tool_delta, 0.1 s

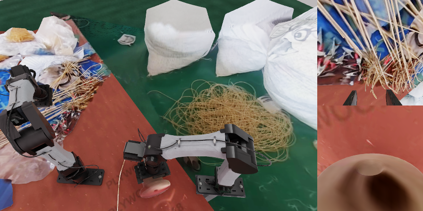R -24 778 181, -7 98 -20, 95 12 29, 81. L -524 721 528, -11 92 39, -11 -40 91, 38. Camera 869, 1 82 57, 100 -1 0

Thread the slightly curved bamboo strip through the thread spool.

R482507509496504507495 L460488483500496519500
